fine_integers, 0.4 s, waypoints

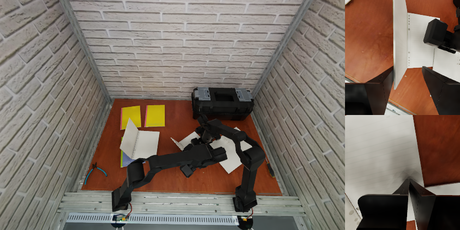R 342 -156 16, 8 2 -100, 40 -92 1, 0. L 185 -74 134, 39 0 -92, 60 -76 26, 48. Camera -122 52 890, 63 0 -78, 1 -100 1
34199,-15619,1557,-30677,-6413,-1313,0,18490,-7372,13421,27625,10185,5665,4800

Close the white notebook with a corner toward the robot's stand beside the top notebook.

34002,-15636,1159,-30677,-6494,-1010,0,18729,-7843,13658,27657,10165,5858,4779
